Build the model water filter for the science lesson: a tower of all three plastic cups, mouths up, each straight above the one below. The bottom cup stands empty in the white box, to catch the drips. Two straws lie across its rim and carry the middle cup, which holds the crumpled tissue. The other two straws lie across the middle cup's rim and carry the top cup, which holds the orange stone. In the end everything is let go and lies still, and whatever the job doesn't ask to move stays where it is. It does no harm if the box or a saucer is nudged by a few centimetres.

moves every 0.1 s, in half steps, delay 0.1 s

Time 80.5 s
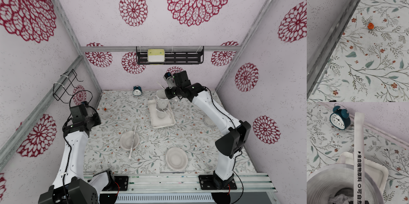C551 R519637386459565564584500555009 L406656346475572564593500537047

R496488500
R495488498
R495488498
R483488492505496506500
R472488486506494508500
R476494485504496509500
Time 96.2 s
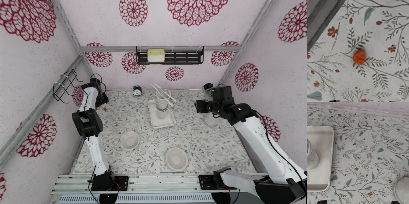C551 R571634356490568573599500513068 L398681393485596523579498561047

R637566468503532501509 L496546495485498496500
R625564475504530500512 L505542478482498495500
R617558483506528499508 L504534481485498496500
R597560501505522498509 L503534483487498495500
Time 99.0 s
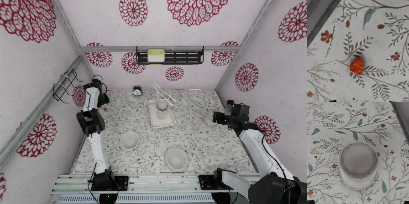C551 R609662353514571569598500480090 L398686394486597518579500561047

L502504495
L502504495
L502502495
L501502497
L501502497
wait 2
R504504518505500498500 L494518507500502500500
R508506538514500496500 L487536515503504501500
R507534556510498498500 L481564517501504502495
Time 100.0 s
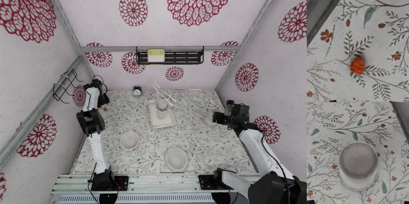C551 R609663354514571569598500480090 L397687394486597518579500562047

R503556566505496498500 L479588516498504501495
R503562566 L484588514
R504560562504496498500 L488580512497504499500
R505534559505496498500 L494552511
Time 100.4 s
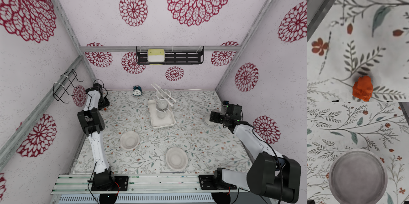C551 R611675362514572568598500480090 L395699395487598515579501561043

R505516559509498496500 L495532513
R501500548509498496500 L498516510
R500488539509498496500 L499516507
R499478531510496498500 L499516503
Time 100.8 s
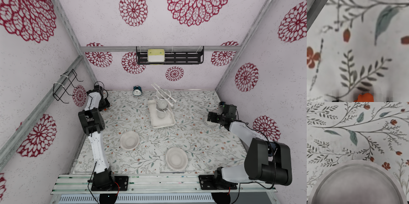C551 R612683367514573567598500480090 L394703396487598516579500561043

R496476526508496499500 L501516502
R496478521507498497500 L500516500
R497480519505498498500 L502516499
R497482517505498498495 L502516499498502501495
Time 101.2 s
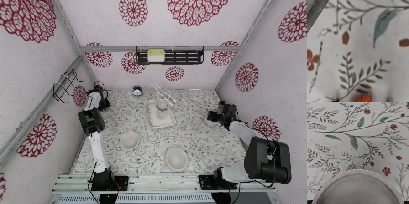C551 R612682368514572568598500480090 L394703396487598517579500561043

R497482517505498498495 L501516497498502501495
R497482517505498498494 L501516497496502502494
R496484515504498498494 L501516497496502500494
R496484515504498498494 L500516496496502500494
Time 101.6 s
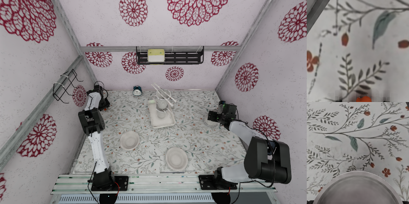C551 R612682369514571569598500480084 L394703397487598517579500561035

R496484515503498497494 L503516497496502500494
R496484515503498497494 L502516495496502500494
R496484515504498498494 L502516495496502500494
R496484515504498498494 L502516495496502500494
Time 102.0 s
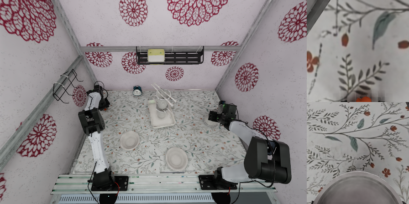C551 R612682369514571569598500480075 L394703397487598518579500561027

R496486515504498498494 L503516497496502500494
R496484515504498498495 L502516495496502500494
R496484515504498498495 L502516495496502500494
R496484515504498498507 L502516495496502500494
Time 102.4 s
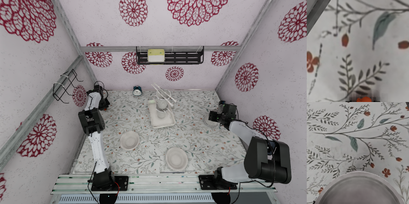C551 R612682369514571569598500480073 L394703397487598518579500561018

R496484515 L502516495496502500494
R496484515 L502516495496502500494
R497486512 L502514495496500500495
R496492506 L502514495496500500495
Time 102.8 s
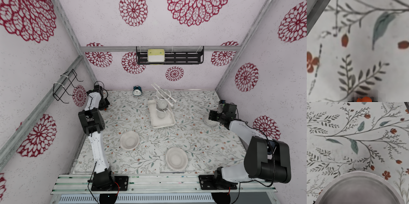C551 R612680370514570570598500480073 L394703397487598518580500561015

R489488481491498504500 L509486485495500498507
R480480456482498508500 L513458475494502496500
R456432452489496525500 L534420469498506490500
R438382453504496538500 L557384461502510484500
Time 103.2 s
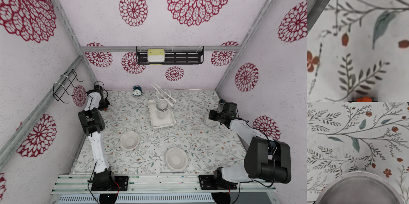C551 R611679368512573567598502481073 L394703396487598516580500560015

R404384446510494561500 L589352440508514474500
R377414436506490578500 L608328428518516466500
R357452426499484590500 L629324412519518459500
R349464427496482598500 L638334408521518453500
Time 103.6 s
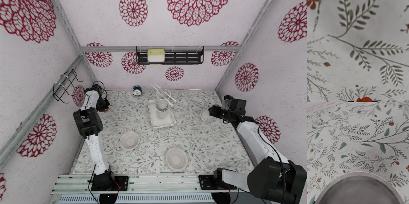C551 R599660364491567574595528486073 L404690384501599512582492557015

R351458431501480600500 L641356404517520451500
R354442438505482601500 L643370399515520450500
R359426445512482600500 L642372402517520449500
R363414449518484599500 L641368400517520449500
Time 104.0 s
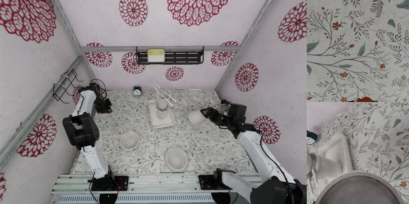C551 R580655355461556573577564492073 L421674371521596516582474551015

R369408447522484598500 L641364400518518446500
R374404442524484599500 L641362398516516447500
R384402442524486599500 L642366395515514445500
R393402441524488599500 L641368393515514445500
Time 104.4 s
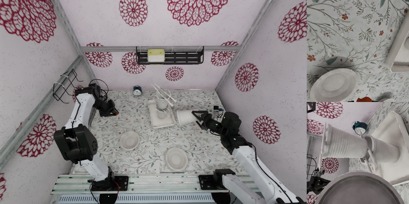C551 R555646345432523570534594503073 L442656355546587518576451541015

R408414447517490593500 L636370393515514445500
R420422453514492586500 L635370394515514445500
R438436464509496575500 L629372401516514447500
R449448470507498565500 L627374406518514448500
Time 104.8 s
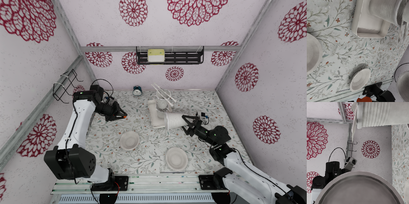C551 R535641335421493561495600505073 L461641340566573518566432532015

R465458476506502552500 L616380417520512452500
R474464481506502543500 L607388426522510455500
R490470487505504531500 L597412443519508463500
R497480493505504522500 L592436457517506470500
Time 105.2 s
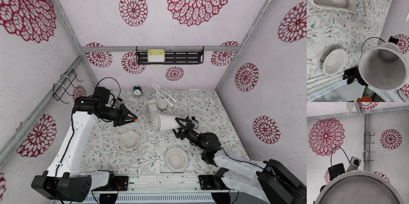C551 R524640331421478557474597501073 L478628328579559517555420523015

R508482494505506515500 L581464470510504478500
R509490496504506509500 L571480482508502483500
R512492497504506505500 L548484494508500488500
R512496497503504503500 L530484500509498491500
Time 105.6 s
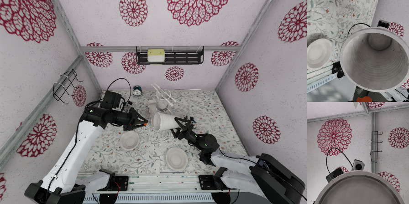C551 R523638331423472557468595502073 L491628322584553511550416522015

R512498497 L513474501512496492500
R511500495 L507472497512496492500
R511500495 L504472494512498492500
R511500495 L503472492513500494500
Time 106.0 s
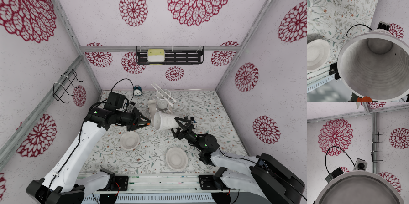C551 R523638331423472557467595503073 L494629323584552512549416524015

R510500498 L504470489513500494500
R510500498 L504468489515500493500
R509502496 L502468490515502493500
R510502498 L501468488515502493500
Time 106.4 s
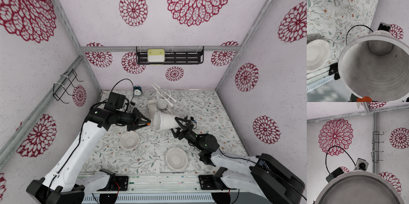C551 R523638331423472557467594503073 L494629324584552512548416525015

R510500498 L501470488515502493500
R510502498 L501468488515502493500
R510502498 L501468488515502493500
R510502498 L501468488515502493500
R510502498 L501468488515502493500
R510502498 L501468488515502493500
R509502496 L501472488513502494500
R510502498 L503480492509502496500
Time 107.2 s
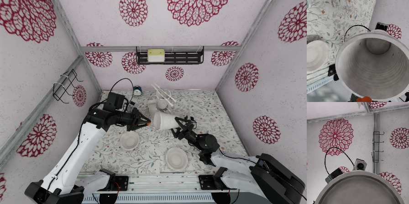C551 R523638331423471557467594503073 L494628323585551514548415523015

R510502498 L503490497
R510502498 L502496499
R510502498 L503496501
R510502498 L502496499
R509502496 L502496499
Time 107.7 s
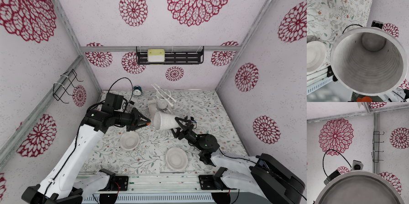C551 R524638330423471557467594503073 L494626322585550515547414520015

R507500497 L502496499
R505496498 L502496499
R504494500 L502496499
R504494500 L502496499
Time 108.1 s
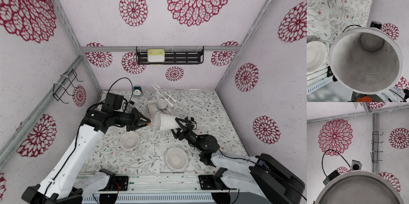C551 R524639330423472557467594503073 L494626322585550515547414520015

R504494500 L521502523505496496500
R504494498 L540506546508492494500
R504496498 L562528551505494498500
R504496498 L576550552500494500500
R504496500 L573558542496494502500
